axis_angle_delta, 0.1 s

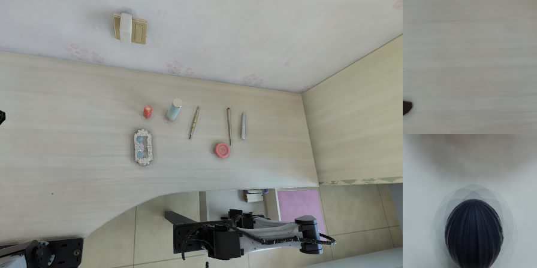R -4 -486 -319, -2 -13 -99, -99 13 0, 13. L 279 269 309, 47 -2 -88, -4 -100 1, 93. Camera 146 8 705, 27 -32 -91, -4 -95 32

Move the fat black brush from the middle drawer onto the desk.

right position: 0.0 0.5 2.9; rotation: 0.16 0.98 -0.13 0.5; gripper: 0.0
